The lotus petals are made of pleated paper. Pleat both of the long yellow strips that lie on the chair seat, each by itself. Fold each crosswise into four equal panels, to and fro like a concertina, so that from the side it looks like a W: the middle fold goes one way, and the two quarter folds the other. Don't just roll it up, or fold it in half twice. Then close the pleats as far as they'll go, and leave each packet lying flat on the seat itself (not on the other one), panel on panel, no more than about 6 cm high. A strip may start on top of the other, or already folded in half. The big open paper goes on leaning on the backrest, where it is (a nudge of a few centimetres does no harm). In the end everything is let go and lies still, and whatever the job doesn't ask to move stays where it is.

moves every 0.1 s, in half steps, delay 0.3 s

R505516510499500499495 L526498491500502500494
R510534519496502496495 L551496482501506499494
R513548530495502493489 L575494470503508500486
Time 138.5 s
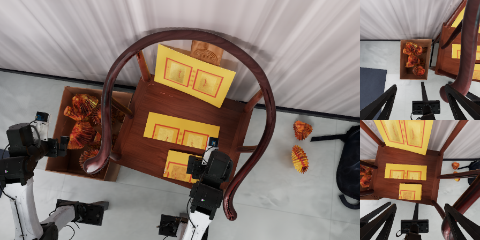C579 R529766268508588546599499485095 L392767286506587549599501487095

R516550539498502490491 L577492462504506498489
R518548546501502490495 L576490460504502498494
R516530539505502491500 L544494475
R517528542505504491491 L543500479500494500490
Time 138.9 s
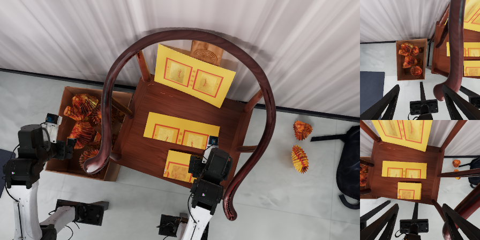C579 R530774269509591541599497485082 L404766283511587549598500478079

R515532543505504491491 L551504479499494501490
R517544547502504491495 L569504473501498501494
R515534537501502493500 L547504480
R516532539502502491491 L542504489501492501490
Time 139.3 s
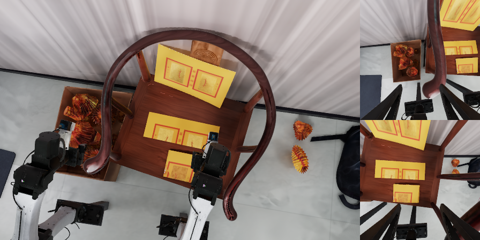C579 R532780273512591540599494485073 L415765279514586549597500474069

R517532542504502490491 L548504494501492501490
R517544544501502490500 L570504493504498501495
R512534538501502493500 L551502500
R514534539502504491491 L550498507506494500490
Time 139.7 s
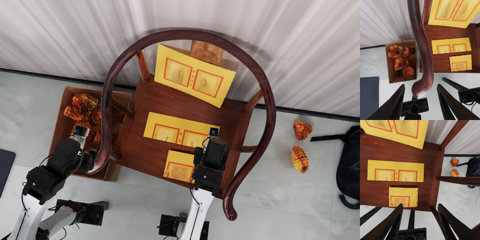C579 R534787277515591538598491484065 L426766275516586549595500470059

R514534539504504490491 L556498510507494498490
R515546543501504490500 L574500510507498498494
R515536535501504493500 L556500510507498498500
R516536536502504491492 L552504520507498498489
